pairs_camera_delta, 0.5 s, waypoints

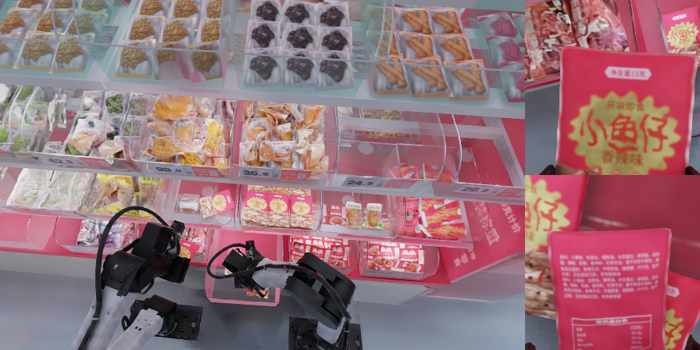R -32 359 985, -3 32 95, 99 -12 7, 86. L -253 252 798, 8 24 97, 95 26 -15, 71. Camera 1065, 2 -57 -82

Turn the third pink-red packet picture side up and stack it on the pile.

R: position x=-4 y=+6 z=+21 rotation rx=-1.4 ry=-2.3 rz=-0.8 grip=+1 | L: position x=+0 y=+0 z=+0 rotation rx=+0.0 ry=+0.0 rz=+0.0 grip=-1
